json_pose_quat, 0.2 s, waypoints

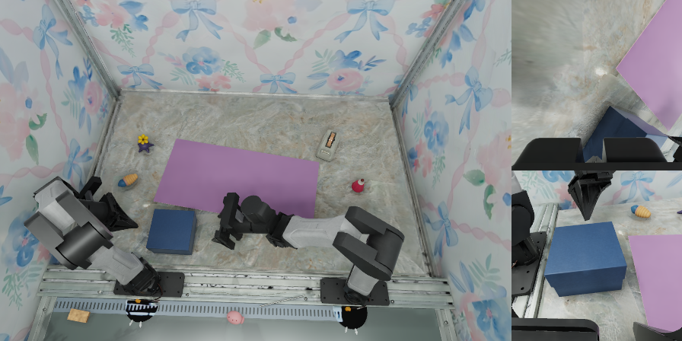R 160 109 61, 11 90 -42, 99 -14 -4, 74. L 157 366 65, 22 -56 -80, 51 -63 59, 0. Camera -125 0 976, 47 0 -88, 4 -100 2
{"right": {"position": [0.160, 0.109, 0.061], "rotation": [0.365, -0.642, -0.547, -0.394], "gripper": 0.074}, "left": {"position": [0.157, 0.366, 0.065], "rotation": [0.318, 0.903, 0.289, 0.020], "gripper": 0.000}}

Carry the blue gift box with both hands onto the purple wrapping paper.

{"right": {"position": [0.149, 0.143, 0.031], "rotation": [0.388, -0.601, -0.574, -0.398]}, "left": {"position": [0.152, 0.355, 0.037], "rotation": [0.336, 0.894, 0.295, 0.014]}}
